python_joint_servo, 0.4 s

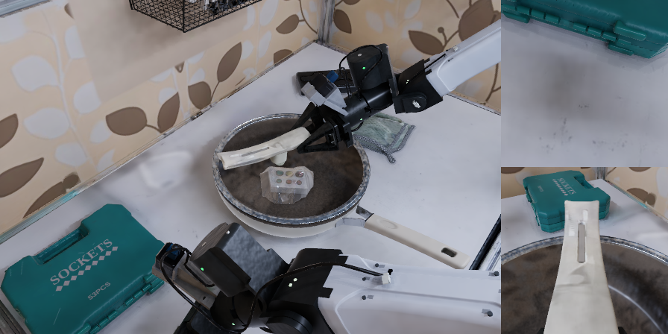R joints 29 111 65 22 -33 -14, 414 31 147, 41 85 -33, 90 -43 1, 39. L joints 12 73 40 -19 -2 -2, 323 381 100, 60 16 -78, 26 -97 0, 94. Camera 79 538 673, 48 -53 -70, -74 -67 0
right.servo_j([0.503, 1.933, 1.133, 0.392, -0.569, -0.240])
right.gripper.move(0.039)
left.servo_j([0.207, 1.268, 0.699, -0.331, -0.032, -0.041])
left.gripper.move(0.094)

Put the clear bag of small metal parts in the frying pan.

right.servo_j([0.502, 1.949, 1.119, 0.418, -0.573, -0.240])
right.gripper.move(0.000)
left.gripper.move(0.095)
